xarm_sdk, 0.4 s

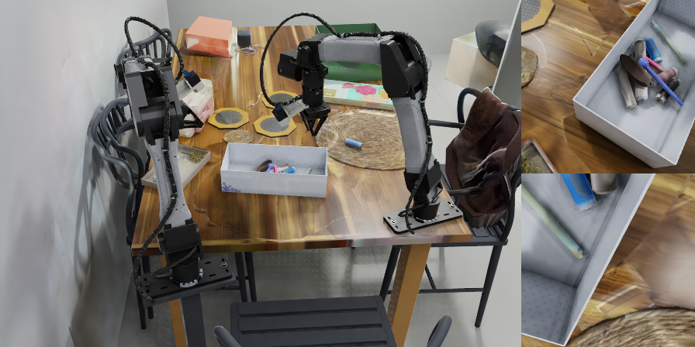R 314 -129 126, 0 -4 -100, 100 1 0, 28. L 358 186 188, 4 -79 -62, -99 -12 10, 20. Camera -790 398 873, 76 -26 -60, -33 -95 -1
right.set_servo_cartesian([313.8, -129.2, 126.2, -179.9, 2.1, 90.4])
right.set_gripper_position(257)
left.set_servo_cartesian([357.7, 186.4, 188.4, 170.7, -51.4, -75.6])
left.set_gripper_position(183)

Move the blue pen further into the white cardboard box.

right.set_servo_cartesian([300.2, -77.6, 127.0, -180.0, -1.7, 108.0])
right.set_gripper_position(265)
left.set_servo_cartesian([358.7, 200.2, 204.3, 169.5, -56.0, -76.4])
left.set_gripper_position(189)
